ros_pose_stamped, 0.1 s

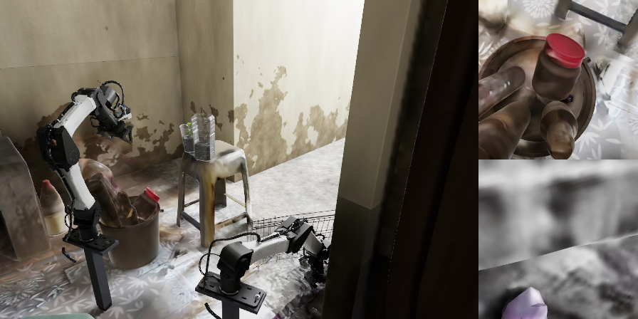R 494 -501 9, 22 -9 -97, 80 -56 23, 58. L 275 350 661, 51 2 -86, 2 -100 -1, 94. Camera -665 -637 1107, 84 39 -39, 42 -91 0
right_pose: {position: {x: 0.4943, y: -0.5008, z: 0.0089}, orientation: {x: 0.879, y: 0.462, z: 0.077, w: 0.090}}
right_gripper: {position: 0.0576}
left_pose: {position: {x: 0.2755, y: 0.3498, z: 0.6605}, orientation: {x: -0.965, y: -0.009, z: -0.264, w: 0.010}}
left_gripper: {position: 0.0940}

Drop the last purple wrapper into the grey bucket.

right_pose: {position: {x: 0.4789, y: -0.4940, z: -0.0133}, orientation: {x: 0.879, y: 0.467, z: 0.064, w: 0.074}}
right_gripper: {position: 0.0580}
left_pose: {position: {x: 0.2754, y: 0.3498, z: 0.6606}, orientation: {x: -0.964, y: -0.009, z: -0.264, w: 0.010}}
